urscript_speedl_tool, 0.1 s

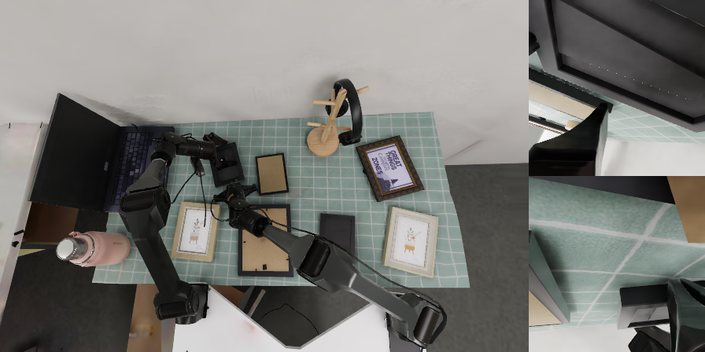R -191 877 219, -24 77 59, -96 -8 -28, 0. L -213 861 338, 68 72 14, -43 25 87, 97. Camera 893, -9 96 27, 100 9 0

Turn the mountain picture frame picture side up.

speedl(in_tool([-0.006, -0.009, 0.006, 0.00, 0.00, 0.00]), a=5) # right
rq_move(255) # right
speedl(in_tool([-0.004, 0.001, -0.002, 0.00, 0.00, 0.00]), a=5) # left
rq_move(6) # left
